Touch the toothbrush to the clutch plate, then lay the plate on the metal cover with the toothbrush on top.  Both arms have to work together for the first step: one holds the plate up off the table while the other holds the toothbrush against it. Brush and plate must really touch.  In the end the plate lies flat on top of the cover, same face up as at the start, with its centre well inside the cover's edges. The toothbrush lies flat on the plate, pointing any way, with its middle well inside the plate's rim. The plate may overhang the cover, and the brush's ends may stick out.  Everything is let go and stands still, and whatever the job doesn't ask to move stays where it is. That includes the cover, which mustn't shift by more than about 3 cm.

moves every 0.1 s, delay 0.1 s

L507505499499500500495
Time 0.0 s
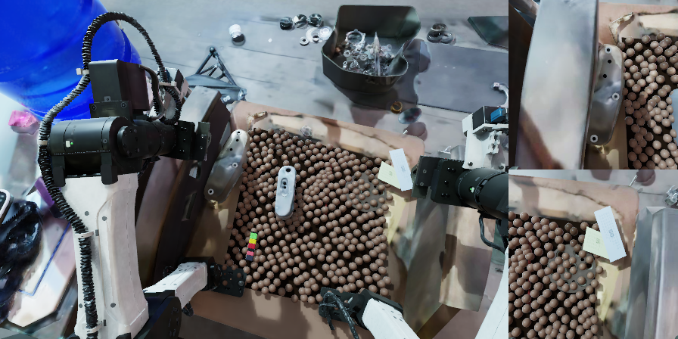C570 R571622284511589544598498480094 L452620310511587547597500477094

L513510498498500500495
L524519497496500501485
L530522497496499501488
L530520498497497502494
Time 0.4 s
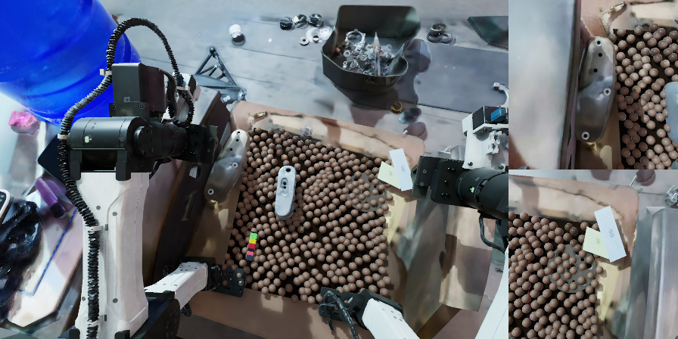C570 R571622284511589544598498480094 L459627309512591541596499474078

L529519499498495502487
L529519500498494502487
L530522500497494501493
L530525501496494502486
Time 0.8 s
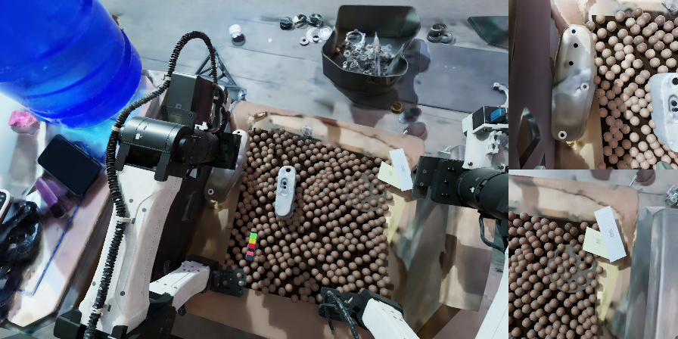C570 R571622284511589544598498480094 L469633307511592536596499473065

L531527502495494502486
L532528501495494502493
L532528501496494502488
L532528500496495502488
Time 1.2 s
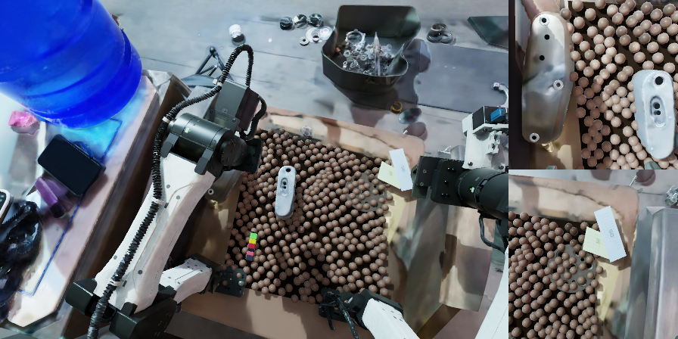C570 R571622284511589544598498480094 L480641306509595530597499474049

L532527500496495502494
L533527500495495502494
L533528500495495502494
L533528499495496502500
